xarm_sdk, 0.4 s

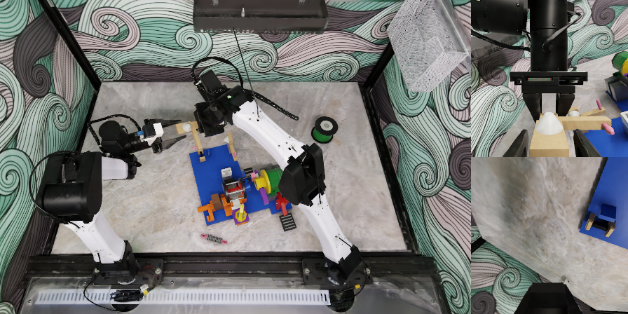R 420 110 158, 26 48 -84, -84 -31 -44, 24. L 376 161 203, 32 -95 3, -85 -30 -44, 45. Camera -90 0 890, 48 -1 -88, 0 -100 1
right.set_servo_cartesian([419.7, 109.6, 158.5, -152.4, 18.9, -60.0])
right.set_gripper_position(217)
left.set_servo_cartesian([376.0, 160.7, 203.1, -85.8, -63.9, -165.2])
left.set_gripper_position(407)

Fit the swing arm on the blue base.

right.set_servo_cartesian([419.6, 109.6, 158.4, -152.5, 19.0, -60.0])
right.set_gripper_position(0)
left.set_servo_cartesian([378.1, 161.6, 202.3, -85.6, -64.1, -164.3])
left.set_gripper_position(418)
